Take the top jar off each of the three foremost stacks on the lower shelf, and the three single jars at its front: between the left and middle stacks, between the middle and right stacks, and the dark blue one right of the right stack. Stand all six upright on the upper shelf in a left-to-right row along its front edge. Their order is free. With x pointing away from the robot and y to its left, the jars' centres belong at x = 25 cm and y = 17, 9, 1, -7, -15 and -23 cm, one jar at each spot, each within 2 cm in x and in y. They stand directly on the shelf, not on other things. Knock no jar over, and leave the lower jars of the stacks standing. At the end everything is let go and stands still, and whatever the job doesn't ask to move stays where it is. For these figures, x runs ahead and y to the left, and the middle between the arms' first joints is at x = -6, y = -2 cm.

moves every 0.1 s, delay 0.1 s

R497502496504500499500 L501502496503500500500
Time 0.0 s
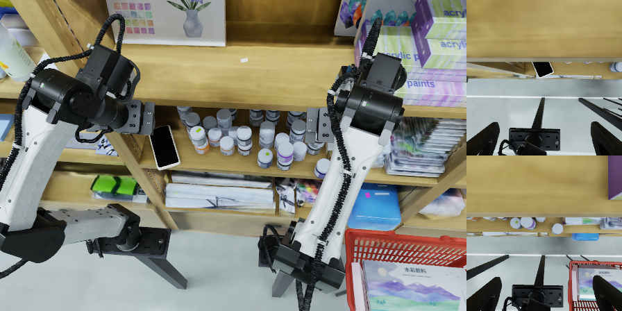C560 R549649349500586551600505491094 L440650356502590544600502491094

R494504492508500499500 L501503493507500499500
R487508486516500497500 L501506487513500498500
R482506484524500496500 L499504485520498497500
R477512493525499497495 L501512490524498496500
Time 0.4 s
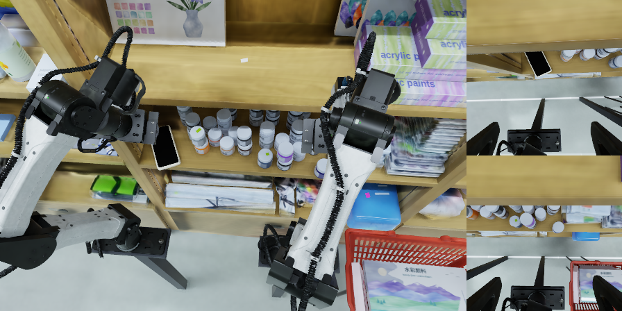C560 R548652346501585552600504491094 L442653354503589546599503487094

R474516505523498498495 L503519499525496495500
R484509513516499500500 L500513507519493495500
R494508518512504500494 L503513516516494494489
R500506519512508500494 L507516521515495494489
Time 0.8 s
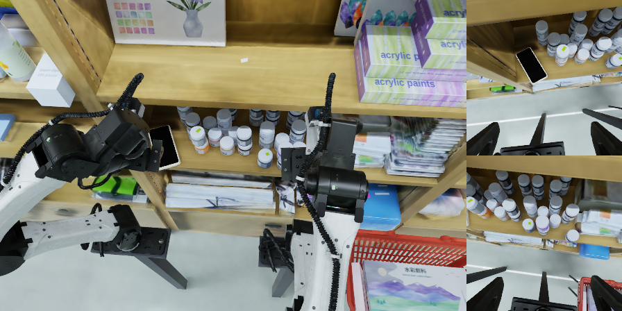C560 R537661342497574567600503502089 L443662347510579561598503480092

R494510516512505500500 L508523519513499495494
R492514516512506500493 L510523519513502496492
R490516519513507500493 L513521520514504495492
R490516519513507501500 L513519519513504495500
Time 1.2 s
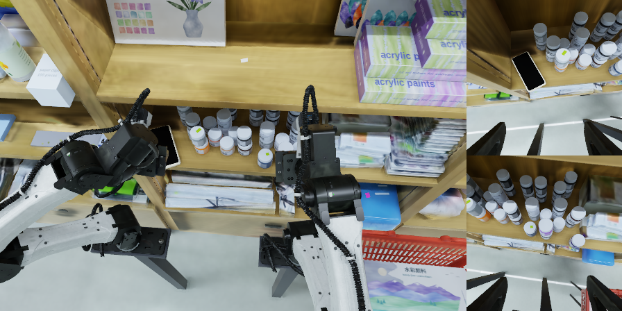C560 R533668344495572570600502504082 L445672350511575566598502481081

R492516521514509502492 L514516519512504495494
R491515523515509503492 L515513520512504495494
R487517524515507503495 L516514520511505495500
R491507521514507504500 L513507516509505495500
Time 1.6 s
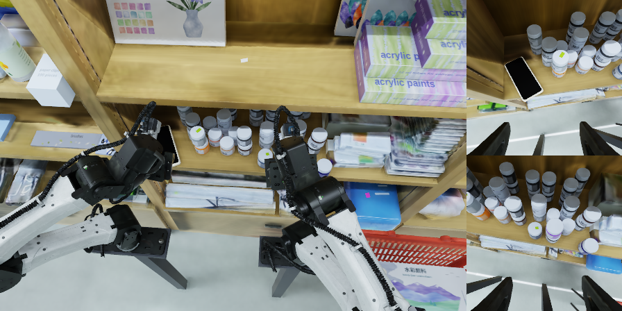C560 R526681348495569572600499508071 L448684355515569571597503477072

R490505524514507505495 L514505517508505494500
R486506527514505505495 L516505519508506494500
R481513529513503504500 L517511520508507495500
R478516532511502504500 L518514522507508495495
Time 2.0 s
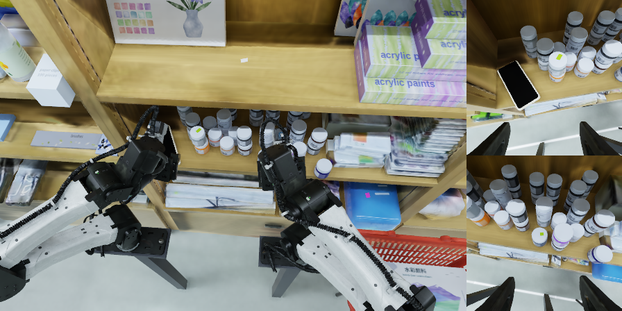C560 R522687352495564576600500507067 L450689358518566573596503474072

R477513536511502505500 L521513526507508495495
R481504534511502505500 L520508524507507495500
R479501537511501506500 L521506526507508495500
R478500540511499506500 L521504528508509494500
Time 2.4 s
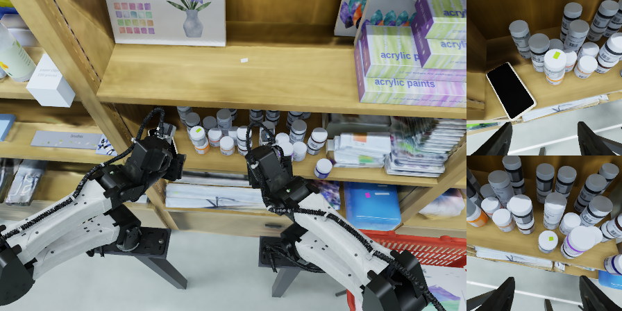C560 R516699359494564577600499509067 L453699364522566572595503469067

R480500535510499505500 L518501526507507494500
R480500534509498505500 L519500525507508495500
R480498532509497505500 L519496524507507494500
R481496532509497505500 L517495524508506494500
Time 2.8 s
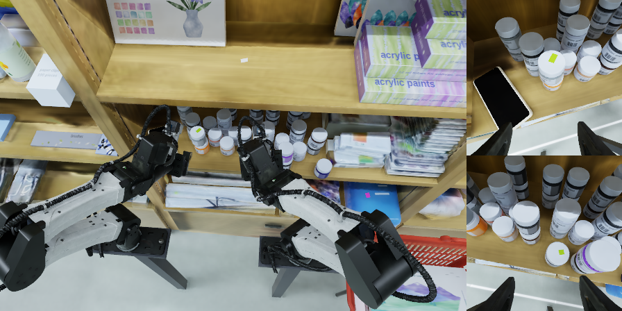C560 R511705368494563578600499509067 L456705370525566570593503464067

R482495528508497504500 L514496521507506495500
R484492524508497504500 L511495517507505496500
R486489522508497504500 L510494515506504496500
R487487521507497504500 L509494513506504496500
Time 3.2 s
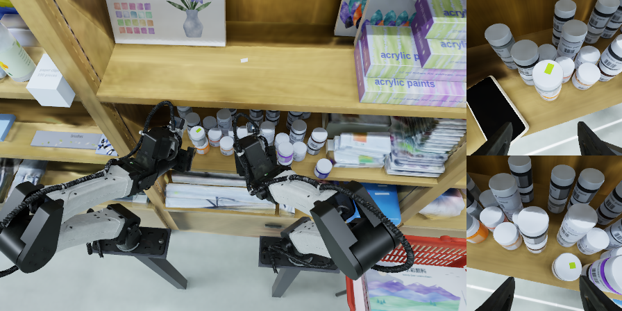C560 R508709373493562578599499510067 L459707375529565571592502461067

R489488520507498504500 L507495512505503497500
R488488519506498504500 L506496511504503497500
R488486520507498504500 L506496510504503498500
R488485520507498504500 L506496510504502498500
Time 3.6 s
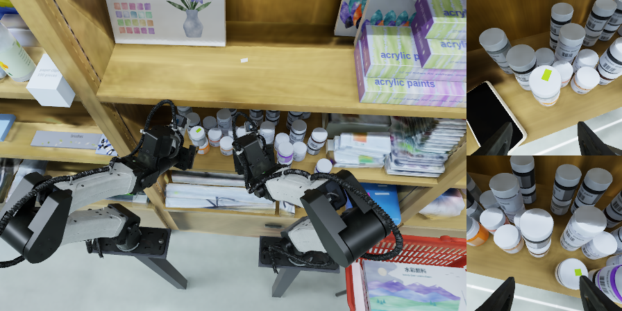C560 R506711375491562578599499511067 L460708377531564571591501459067

R488484520507498504500 L506495510504502497500
R489483518507499504500 L505493509504502497500
R491482516506499504500 L504492508504501497500
R492482514506499503500 L504491507504501497500
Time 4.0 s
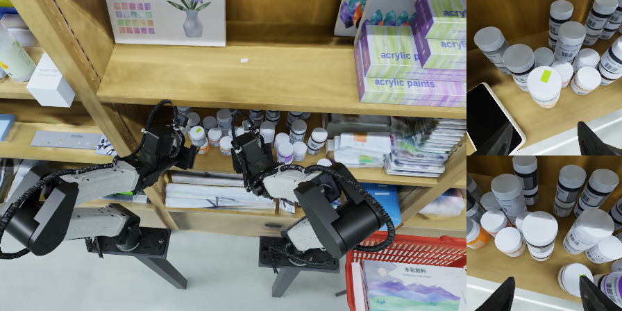C560 R505712377491561578599500512067 L461710378531564570591501458067

R493483513506499503500 L504492506504501498500
R493484512506499503500 L503492506504501498500
R493484512506499503500 L503493506503501498500
R494486511505499502500 L503494505503501498500
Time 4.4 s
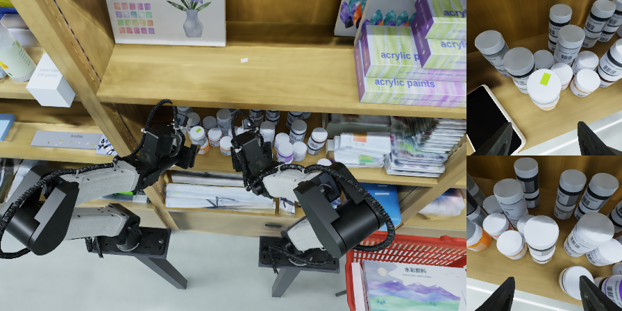C560 R504710378490560579599501512067 L461709379532563571591501458067

R496490508503499502500 L502495503
R498496503 L502496502
L500497501
R500502499
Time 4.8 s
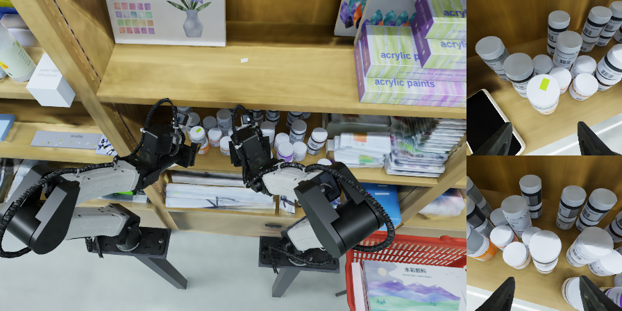C560 R503707381488556582599502513067 L462708379534561572590501457067

R500502499
hold
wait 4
R496501508502500501500 L505497509503500498500
R492501517505499502500 L510496518506500496500
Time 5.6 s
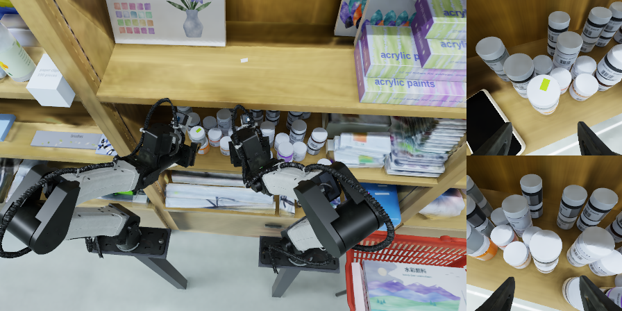C560 R503707381487557581599503513067 L462708380534561572590501457067

R492508524504499502500 L512505523505500497500
R492510528504499502500 L512513525503500499500
R493510529503500502500 L512514526502500499500
R494510527503500501500 L513511526502500499500
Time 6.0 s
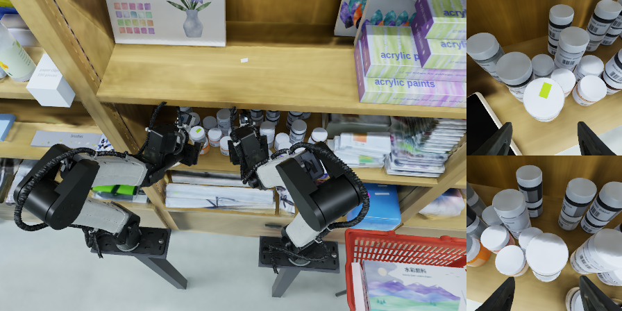C560 R502713385488558581599502513067 L463712383533561572590501457067

R495504520503500501500 L510503521503500498500
R497502514 L508501516503500499500
R498501511502500501500 L506502512502500499500
R499501509501500501492 L505504509501500500493
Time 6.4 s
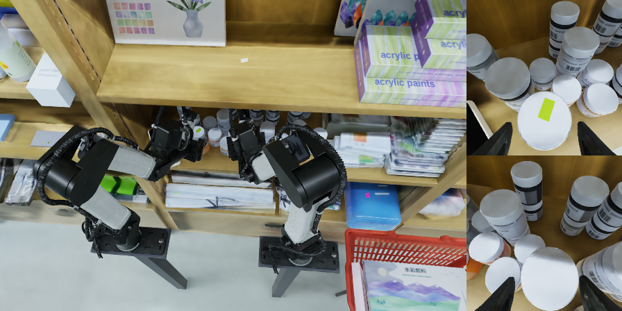C560 R501718391489558581599502513067 L465716389533561572590501457067

R499499506501500500492 L504503507500500500493
R498497504 L503501505
R498498502 L503500505
R499498502 L502501504
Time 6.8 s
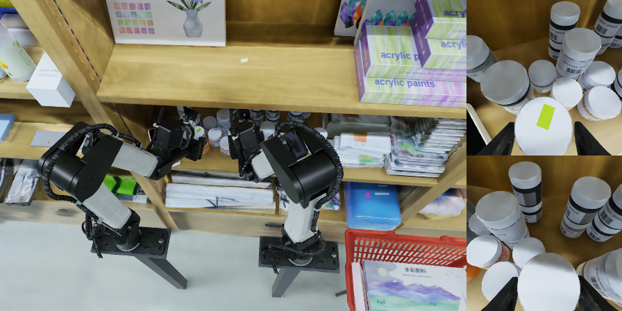C560 R501718392489558581599502513059 L466717390533561572590501457061

R499498502 L502502504
R499499502500500500495 L502501503500500500494
R499499501500500500495 L501501502500500500494
hold
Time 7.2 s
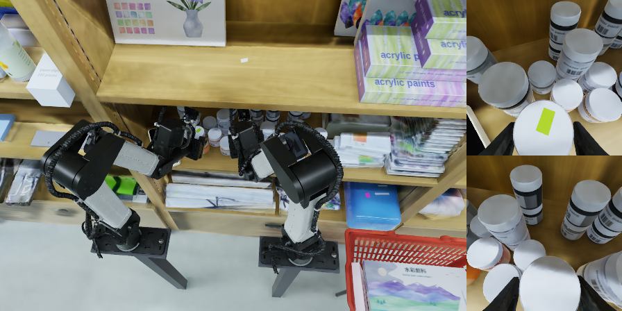C560 R501717393488557581599502513056 L466717390533561572590501457057

R500502499
R501502499
R501502499
R500501499500500500460 L500500500500500500460
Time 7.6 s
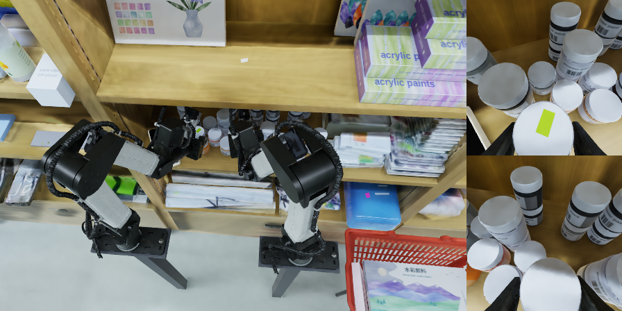C560 R501717393488557581599502513055 L467717391533561572590501457056

R500501499500500500460 L500500500500500500460
R500501499500500500460 L500500500500500500460
R500501499500500500460 L500500500500500500460
R500501499500500500460 L500500500500500500460
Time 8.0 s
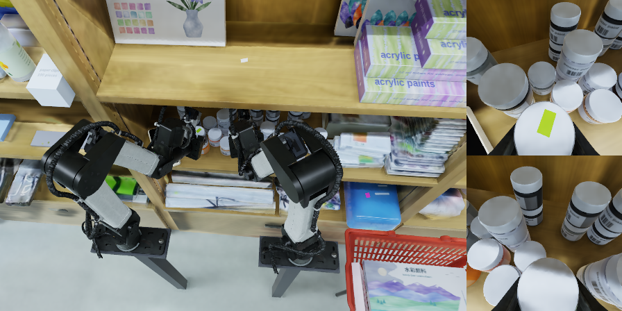C560 R501717393488557582599502513047 L467717391533561572590501457047

R501497498 L500496499
R501492497 L499491498
R501484494 L498483495
R502476491 L497475492
R502476493 L498476494
R501481495 L499483496
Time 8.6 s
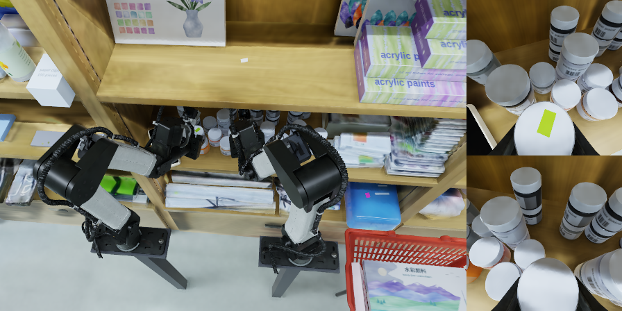C560 R501715392489557581599502513047 L466714390533561572590501457047

R501491497 L499494497
R500493498 L498498496
R500491499 L499495497
R500490500 L500494498
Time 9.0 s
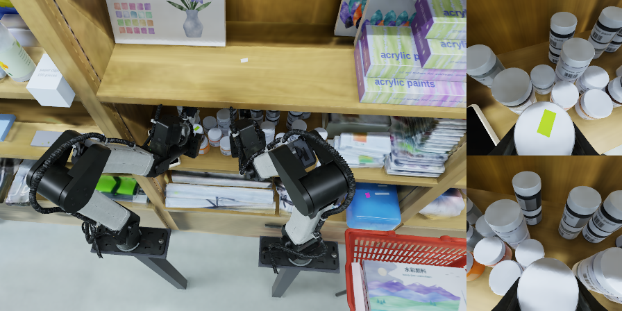C560 R501714391489558580599501513047 L466713389533562571590501457047

R499489501 L500493499
R499490502 L501494500
R500494502 L501497500
R501497502
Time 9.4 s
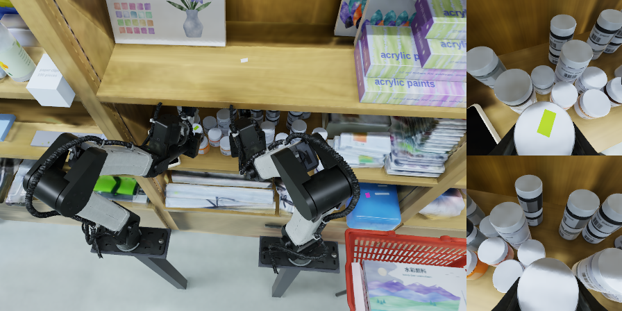C560 R501712391488558581599502513047 L465711389533561572590501457047

R501498502
R501498502
R501498502
R501499501
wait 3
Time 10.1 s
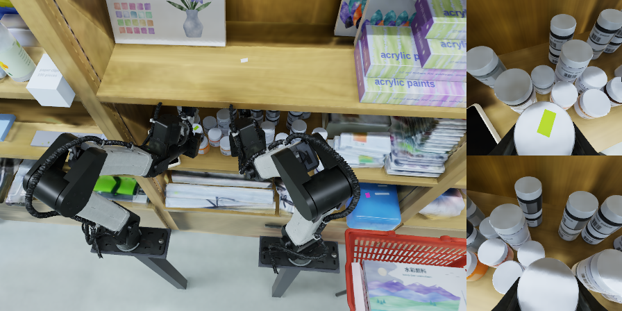C560 R501712391488557581599501513047 L465711389533561572590501457047

hold
R499496490 L497496490
R497492479 L494492479
R496490466499499500490 L490491466500498500490
R500497454497499499490 L485499455497497501490
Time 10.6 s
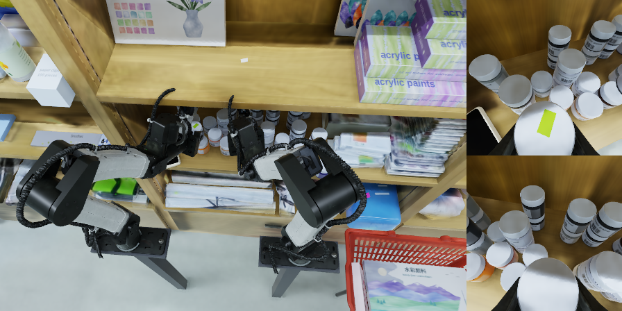C560 R499706390487554583599503514047 L466705387535557574590500457047

R505508450494500497490 L480510452493495504490
R508512448492501495490 L477514455492494505490
R509512449492502494490 L477516458491493506490
R510511451493503494490 L476519462491493507490
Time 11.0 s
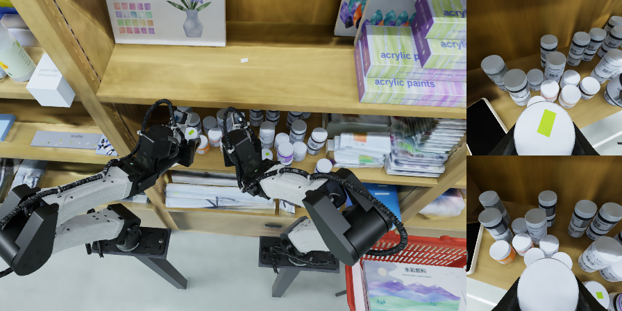C560 R495699377482551584598506518047 L465698375538553576590498456047

R512507453493503493490 L474515463491493508490
R515503454492503492490 L472510463491492508490
R516490461492504492490 L470496466492491508490
R515475470494504492490 L470481472493490508490
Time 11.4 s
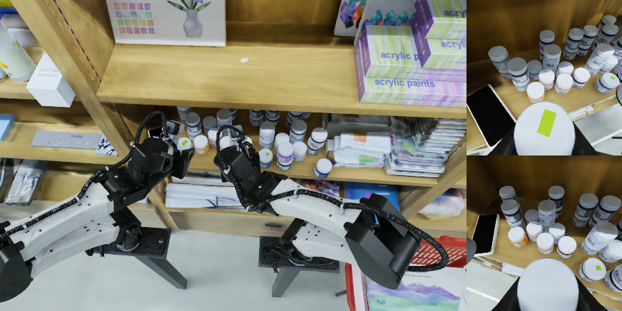C560 R494694363479552583598507520047 L461694364537554576591497458047

R513459483495504493490 L470463485494489507490
R514454489496503492490 L470455492495489507490
R515454493495502490490 L471454496494490508490
R514455494495501490490 L471456498494490509490
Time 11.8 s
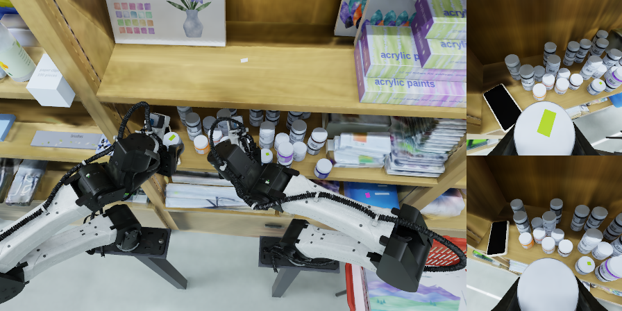C560 R493678359479551583598509519047 L457678359535553577592496462047

R511455494494500490490 L473458500493491510490
R509457495494500489490 L475460501493491510490
R507459496493499488490 L477458501493492509490
R506461497493499487490 L479457501493493509490
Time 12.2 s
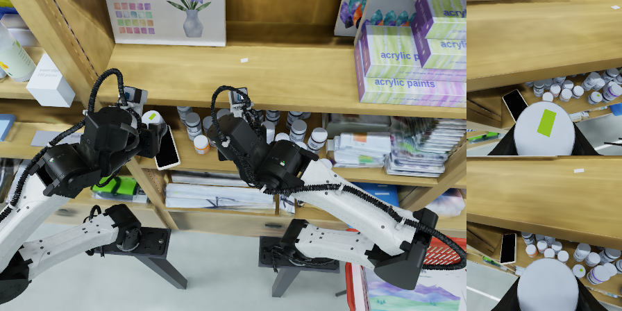C560 R495651358478549584597512519047 L450653359528553580595495470047

R505462500493498487490 L480457502493494508490
R504463502493497488490 L482458504492495508490
R505475517493497488490 L486470518492496508490
R506484530493496488490 L489480531491498508490
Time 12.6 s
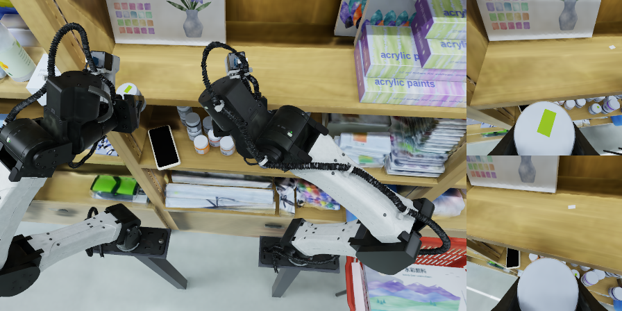C560 R494633359479549584598511518047 L444633360521552583597495478047

R503505539492494488490 L496501542491500508490
R495518541492491489490 L503513546491503507490
R489523534493489491490 L509517539493506505490
R484522534496489495490 L508516540497505502490
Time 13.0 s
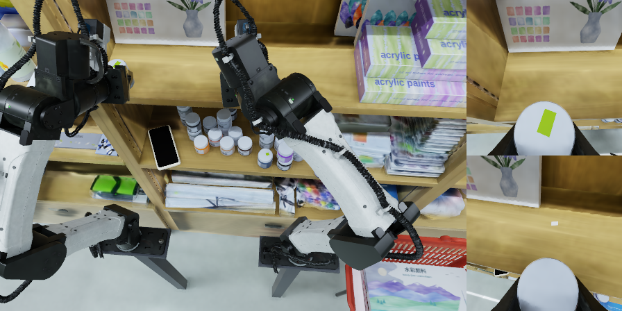C560 R501627371486554583599504513047 L439627372510559580599500487047

R483523534498490498490 L508515540500504500490
R484524531498491498490 L506513535502503499490
R484530526497492498490 L507521530
R484531521497492498490 L507526527
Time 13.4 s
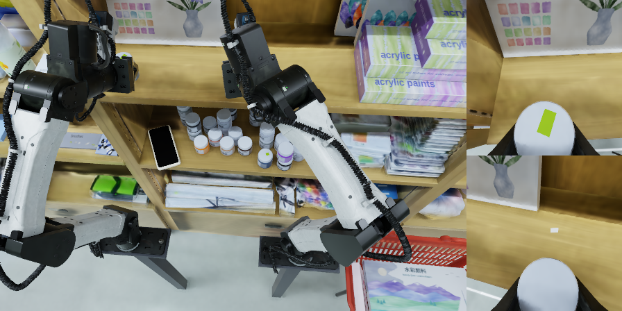C560 R501630378484555582599503517047 L439631380511560579599500486047

R486531518498493498490 L506526523
R488527516498494499490 L504522520
R489519513499495499490 L504514517
R490516510500495500490 L503513514
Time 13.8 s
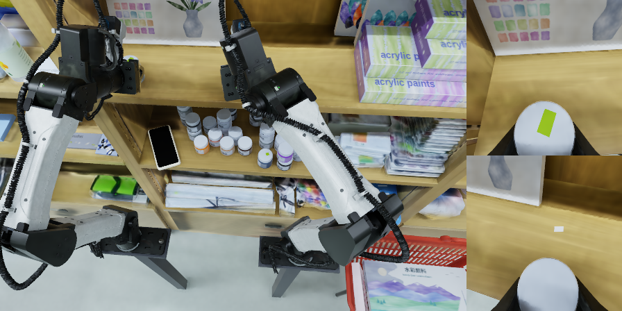C560 R500636382483557581598502519047 L440636384512561578599500484047

R490517509500495500490 L503514512
R491521508499496499490 L502517511
R492518506499496499490 L502517509
R493516506500496500490 L501514508
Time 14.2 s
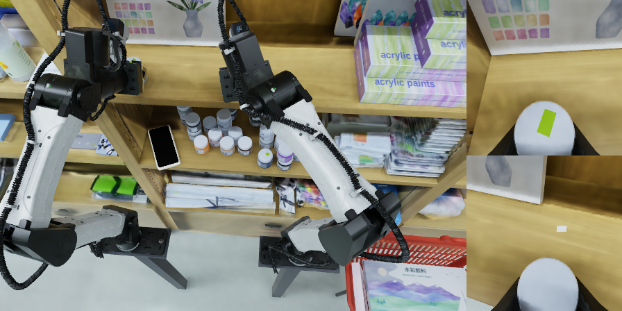C560 R499640383483557580598502519047 L440639386512562578599500484047

R494514505500496500490 L501512508
R494512504500496500490 L501509507
R494508504500496500490 L502507507
R494507504500496500490 L502506507
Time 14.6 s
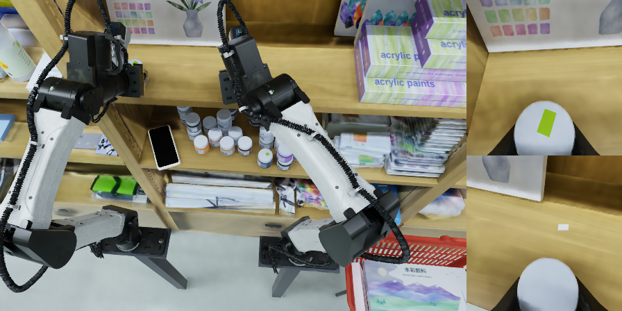C560 R498641383483557580598502519047 L440641386512561578599500484047

R495508503500496500490 L501506506
R495508503499496500490 L501507506
R496507502499496499490 L501507506
R496504502 L501506505
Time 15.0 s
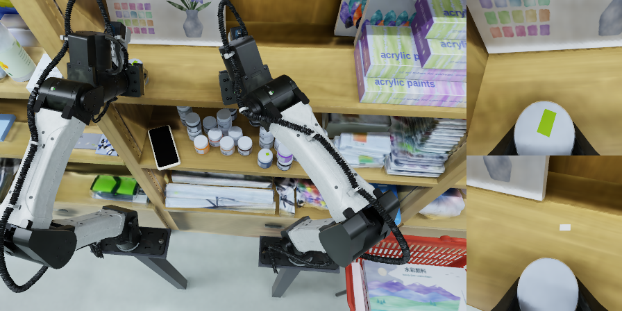C560 R498642384482557580598502520047 L440641386512561578599500484047

R497504502 L501503504
R498504501 L501502503
R499503501 L501502502
L500503501
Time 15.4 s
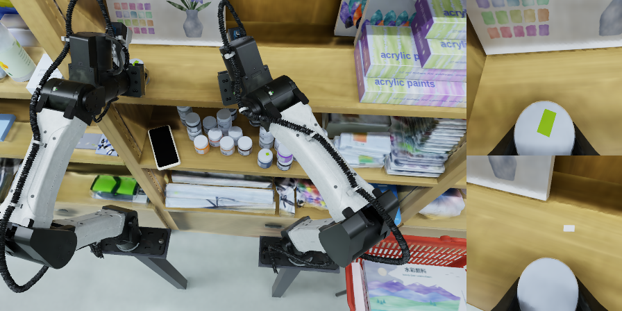C560 R497643384480557580597502523047 L440642387513560579599500483047

L500502500
L500502500
hold
hold
L500502500
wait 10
R501501499500501500523 L500501500500499501524
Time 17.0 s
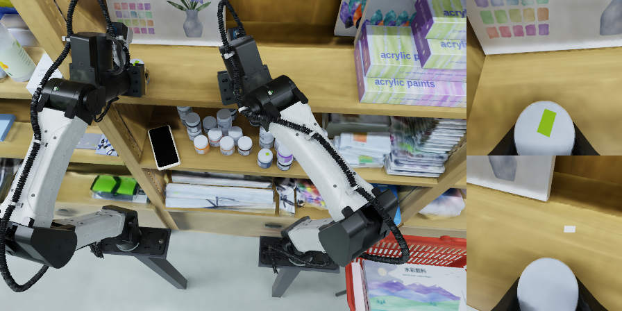C560 R497643384480557580597502523047 L441643388513560579599500483047

R501501499500501500523 L500501500500499501524
R501501499500501500521 L500501500500499500521
hold
hold
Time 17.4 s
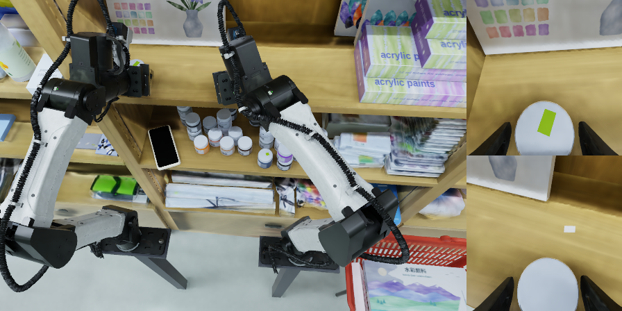C560 R497643384480557580597502523069 L441643388513560579599500483070

R502501500
hold
R503497492 L498495490
R504492484 L496489480
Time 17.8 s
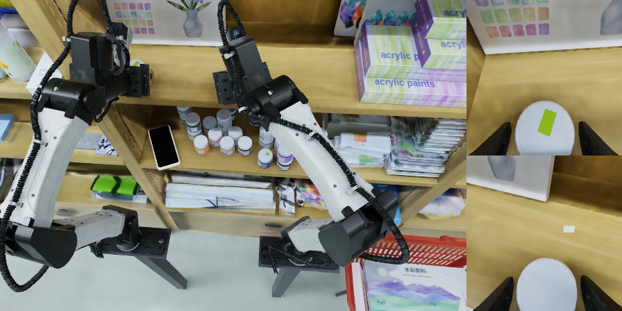C560 R497643384480557580597502523069 L440643388513561579599500483070

R507488475 L494483466
R509482467 L492477454
R511481470 L492477459
R513482468 L490484457499499500500
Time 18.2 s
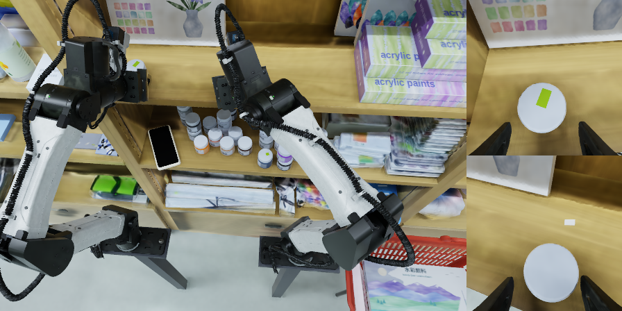C560 R497642380480557580597501523069 L440639381514560579599500483070

R513485466 L489495454496499501500
R513487462499501500500 L490500448495499502500
R513489470 L490497458497499501500
R516493467 L493506461497498501500
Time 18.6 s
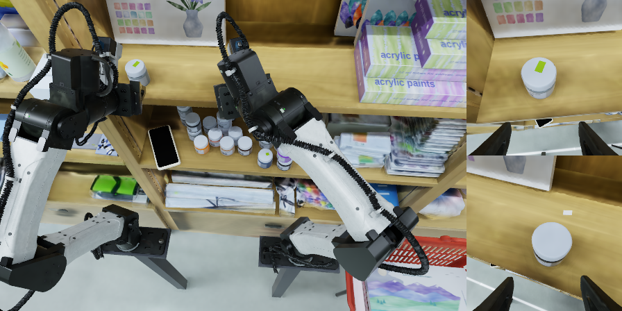C560 R498639371480557580597502524069 L440637369515561578598500481070

R518497460498502500500 L497517463496497501500
R518499459 L501523466494498502500
R523511464497503499500 L499533475493495503494
R525524472496505498500 L498538486494492503494
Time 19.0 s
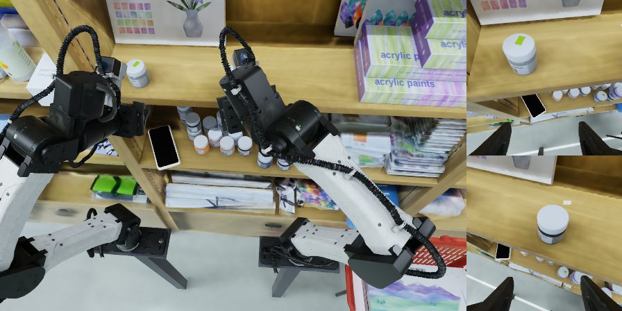C560 R501636361477556580597503525069 L443640359519561577597499476069

R524535476495505496500 L503544492494492503500
R518527482495504497500 L499531495497492503500
R517526488496504498500 L500525497499493501495
R517529493497504499500 L503525498500493500495
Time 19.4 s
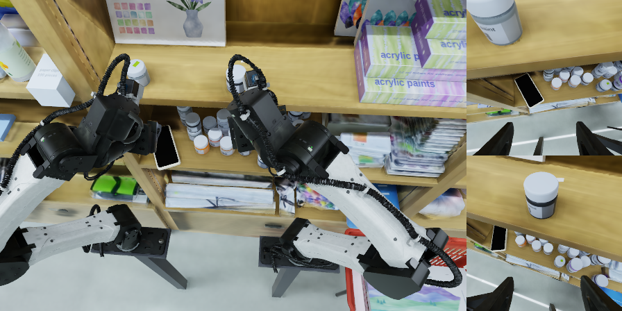C560 R505644355481558579598503522069 L447653356516567573598501478063

R518537494497504498500 L509533498499495500500
R513524496499503500500 L507523499500495499500
R510520498 L508522501500495498495
R509522499500502503500 L512524502500495498495
